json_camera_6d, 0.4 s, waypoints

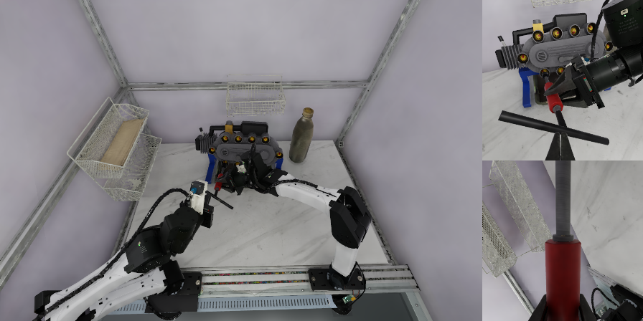R -89 91 788, -87 18 45, 37 85 38, 24. L -108 122 646, 30 -47 83, 95 26 -20, 0. Camera 881, 0 -64 -77
{"right": {"position": [-0.089, 0.091, 0.788], "rotation": [0.317, -0.500, 0.806, 0.370, 0.848, 0.380], "gripper": 0.024}, "left": {"position": [-0.108, 0.122, 0.646], "rotation": [0.119, -0.846, -0.520, 0.945, 0.257, -0.201], "gripper": 0.000}}

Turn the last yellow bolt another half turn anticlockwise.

{"right": {"position": [-0.087, 0.082, 0.795], "rotation": [0.333, -0.503, 0.798, 0.364, 0.849, 0.383], "gripper": 0.000}, "left": {"position": [-0.109, 0.122, 0.646], "rotation": [0.120, -0.846, -0.519, 0.945, 0.257, -0.201], "gripper": 0.000}}
